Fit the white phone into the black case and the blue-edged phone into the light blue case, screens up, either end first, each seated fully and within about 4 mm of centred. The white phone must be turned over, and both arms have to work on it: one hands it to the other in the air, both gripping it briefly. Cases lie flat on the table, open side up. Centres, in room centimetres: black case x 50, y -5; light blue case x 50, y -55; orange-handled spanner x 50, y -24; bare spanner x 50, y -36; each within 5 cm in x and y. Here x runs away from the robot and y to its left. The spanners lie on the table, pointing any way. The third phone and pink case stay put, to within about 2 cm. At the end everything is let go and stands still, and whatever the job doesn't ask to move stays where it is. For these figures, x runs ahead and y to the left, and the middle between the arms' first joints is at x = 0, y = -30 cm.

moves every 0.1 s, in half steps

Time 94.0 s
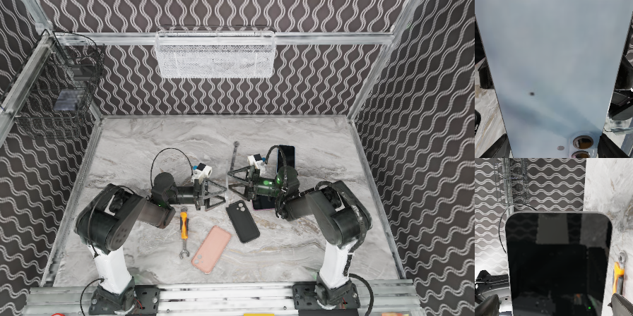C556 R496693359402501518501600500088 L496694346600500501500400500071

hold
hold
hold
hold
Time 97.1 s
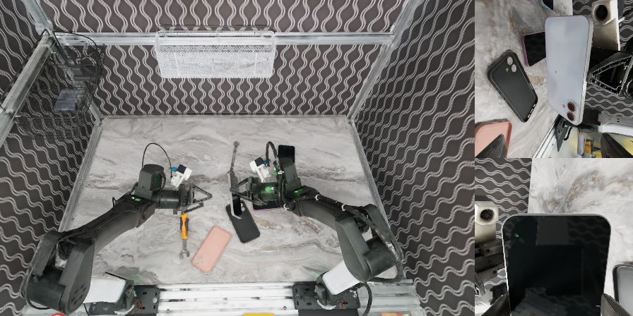C556 R502702351411544516546587516071 L480698342590541516543410493076

R503522474515490448490 L462566464490488561500
R505518476517492448490 L460562465492488560495
R507516477517492448490 L458560467492486560500
R507512477516494450490 L455556469494486560495
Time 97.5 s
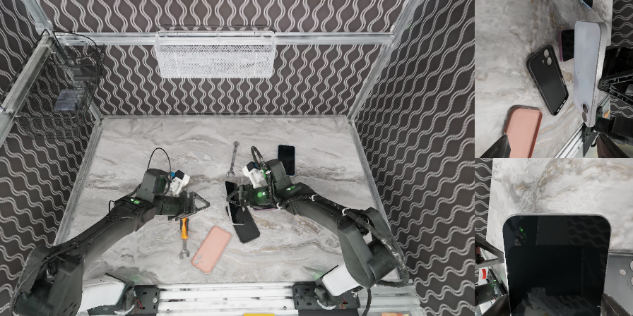C556 R502707348423562515564573524071 L477703339577560520562422495070

R506508481518494451490 L455554470494484560500
R507506483518494451490 L453552472494484560495
R507504485518494451490 L450550474496482560500
R509506487517496455490 L448550475496482562494
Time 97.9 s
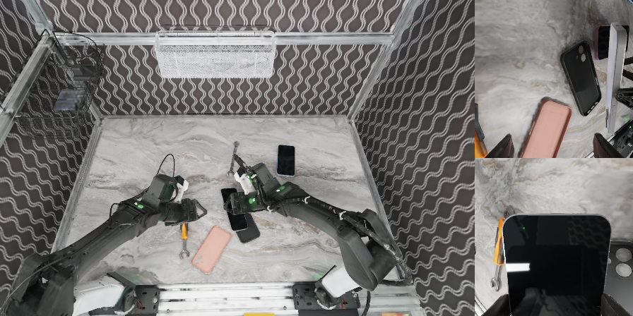C556 R501711343442580518579550535071 L472709335556579526582443498064

R511512488515498454490 L446548475496480560500
R513520488513500456490 L444544474496478560495
R512524490511500457490 L442544476496478560500
R511526494510500461490 L442542476498478561495
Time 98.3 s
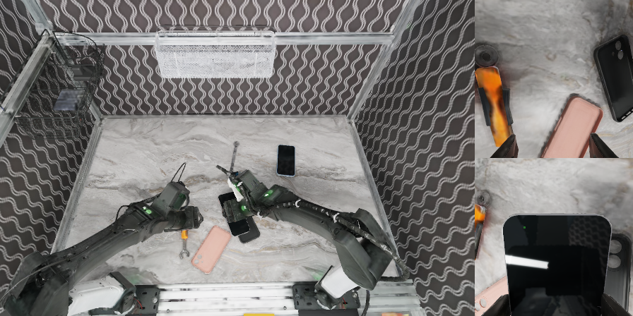C556 R501714340459588523586529541071 L469713332534589531593464501057

R511522496507502467490 L443540478497478556500
R510516500505502475490 L445538479496480550500
R508510502504502482490 L448534483495482544500
R507510504502504488490 L452528484496484540500
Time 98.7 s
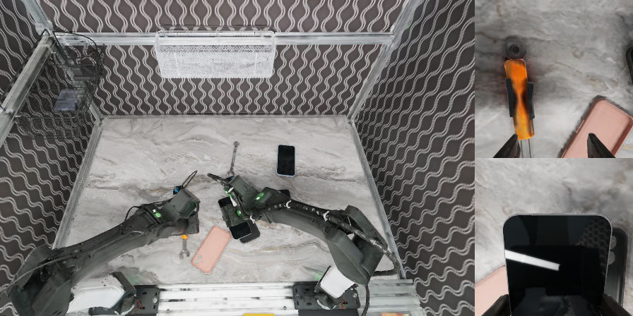C556 R501718339469592525589518543071 L465716330516593534598481506055

R504510501502502490490 L456526485494486538500
R502512500502502490490 L456526483495488536500
R502514498502502492490 L457526481495488536500
R502512500501502494490 L461524482494490531500
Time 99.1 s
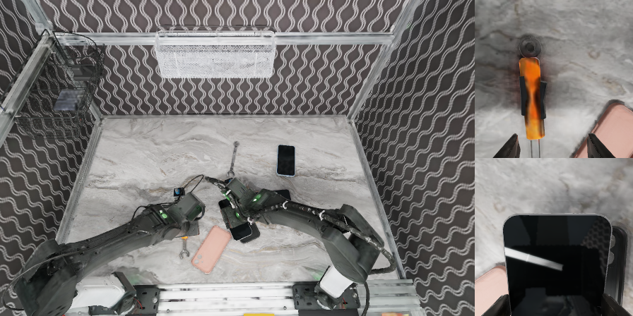C556 R501720339473593527589514544071 L463717329506593535599490509055

R502506502 L464520485493492525500
R502504500 L468516487494492521500
R502504498 L470514488494494519500
R502504498 L472514488494494519500
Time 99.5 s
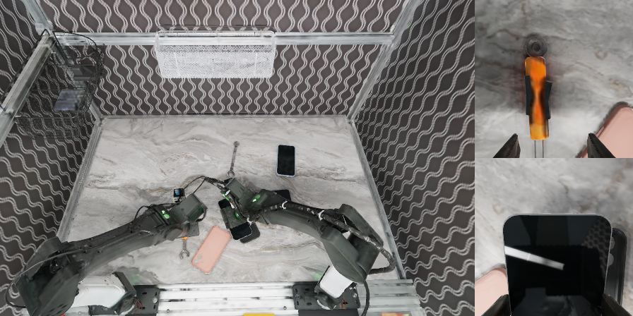C556 R501720339473592527589513544071 L462718329502593536599493511055

R502504498 L472514486493496517500
R502504498 L476514487493496515500
L482508488496498511500
L489506494496498507500
